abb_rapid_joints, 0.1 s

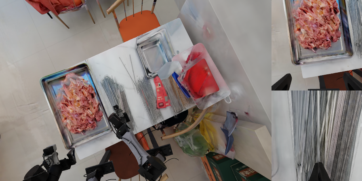R joints 30 109 70 -34 7 21, 356 -40 41, 30 5 -95, 14 -99 -1, 2. L joints 12 77 99 -85 7 11, 275 271 314, 44 -1 -90, -1 -100 1, 92. Camera 454 -176 1031, 5 -2 -100, -27 -96 0
T_ROB_R: MoveAbsJ [30.5,108.9,70.4,-34.4,6.9,21.3], vmax, fine, tool0;
T_ROB_R: g_MoveTo 1.9;
T_ROB_L: MoveAbsJ [12.1,77.3,98.6,-84.8,6.7,10.9], vmax, fine, tool0;
T_ROB_L: g_MoveTo 92.0;

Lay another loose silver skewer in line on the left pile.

T_ROB_R: MoveAbsJ [30.7,110.2,70.0,-33.5,7.0,21.9], vmax, fine, tool0;
T_ROB_R: g_MoveTo 0.0;
